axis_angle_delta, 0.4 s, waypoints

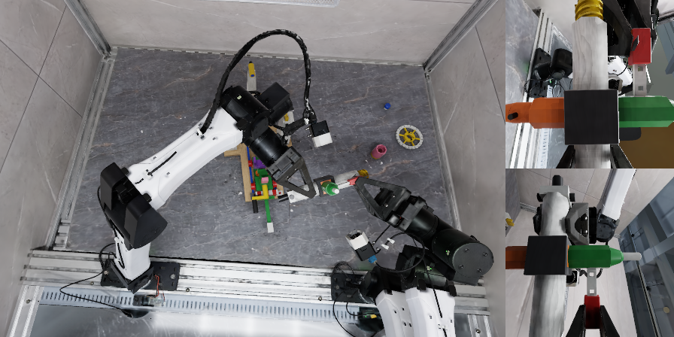R 187 -176 333, 47 86 20, -39 0 92, 13. L 181 -87 287, -64 -73 -25, -38 2 93, 26. Camera 23 20 829, 34 1 -94, 6 -100 1

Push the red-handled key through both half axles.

right position: 0.2 -0.2 -0.1; rotation: 0.42 0.17 -0.89 2.0; gripper: 0.0
left position: 0.2 0.1 0.0; rotation: -0.08 0.26 0.96 0.3; gripper: 1.2
